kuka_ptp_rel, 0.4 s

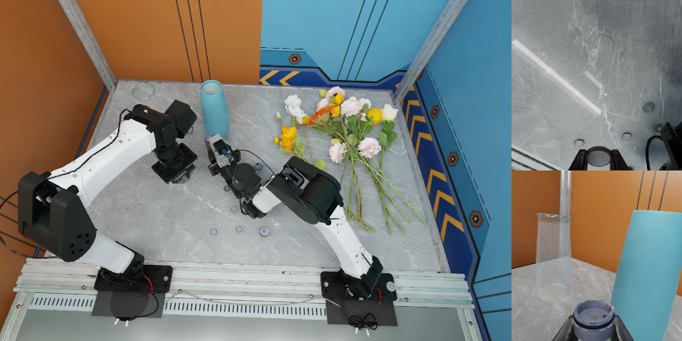R joints 54 134 62 81 18 -9, 376 124 127, 80 58 15, 57 -81 11, 25. L joints -24 87 73 -72 3 -72, 246 184 133, 4 -8 -100, 73 -67 8, 18. Camera -139 -12 837, 51 0 -86, 3 -100 2

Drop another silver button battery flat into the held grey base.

R: GRIP(0.0)
L: PTP_REL {A1 4.01, A2 7.53, A3 14.06, A4 -6.12, A5 1.49, A6 3.88}
L: GRIP(6.0)
